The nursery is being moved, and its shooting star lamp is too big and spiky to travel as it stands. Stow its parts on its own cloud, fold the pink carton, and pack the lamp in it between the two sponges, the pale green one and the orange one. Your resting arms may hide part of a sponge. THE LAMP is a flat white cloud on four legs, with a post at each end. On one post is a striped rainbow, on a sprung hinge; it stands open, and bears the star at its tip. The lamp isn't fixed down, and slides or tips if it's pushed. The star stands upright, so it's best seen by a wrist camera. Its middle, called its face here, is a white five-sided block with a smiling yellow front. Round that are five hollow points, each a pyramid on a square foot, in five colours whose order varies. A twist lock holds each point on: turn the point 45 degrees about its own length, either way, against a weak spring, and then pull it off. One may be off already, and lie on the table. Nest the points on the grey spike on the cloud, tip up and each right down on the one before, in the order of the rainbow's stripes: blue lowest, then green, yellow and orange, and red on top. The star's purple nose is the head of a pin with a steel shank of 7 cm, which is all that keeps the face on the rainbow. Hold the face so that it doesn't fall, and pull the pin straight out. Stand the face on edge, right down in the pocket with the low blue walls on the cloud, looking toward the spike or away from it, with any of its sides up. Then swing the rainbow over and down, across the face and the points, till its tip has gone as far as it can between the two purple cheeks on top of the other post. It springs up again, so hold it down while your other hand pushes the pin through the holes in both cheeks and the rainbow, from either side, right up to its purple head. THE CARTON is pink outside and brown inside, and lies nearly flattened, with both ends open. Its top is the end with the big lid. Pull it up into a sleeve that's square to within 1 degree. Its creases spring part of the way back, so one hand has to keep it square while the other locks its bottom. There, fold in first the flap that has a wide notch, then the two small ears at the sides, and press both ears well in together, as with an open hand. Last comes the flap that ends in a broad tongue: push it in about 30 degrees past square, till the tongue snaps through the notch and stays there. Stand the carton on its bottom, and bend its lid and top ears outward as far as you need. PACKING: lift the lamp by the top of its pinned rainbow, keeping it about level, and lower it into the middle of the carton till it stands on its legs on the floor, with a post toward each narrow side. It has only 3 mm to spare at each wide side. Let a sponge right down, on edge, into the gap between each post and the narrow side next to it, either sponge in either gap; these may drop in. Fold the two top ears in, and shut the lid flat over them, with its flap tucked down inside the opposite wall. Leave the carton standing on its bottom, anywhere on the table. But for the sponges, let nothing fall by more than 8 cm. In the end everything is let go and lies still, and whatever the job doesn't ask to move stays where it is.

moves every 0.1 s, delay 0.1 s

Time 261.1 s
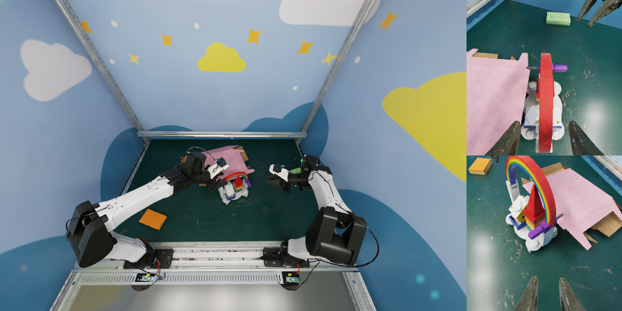C550 R546659343423557530530490595020 L493656340574560531541496409050

R493499488491501508500 L503469506508500493500
R493499488491501508500 L503469506508500493500
R493499487491501508500 L503469506508500493500
R493499487491501508500 L503469506508500493500
R493499487491501508500 L503469505508500493500
R493499487491501508500 L503470505508500493500
R493499487491501508500 L502472505508500493500
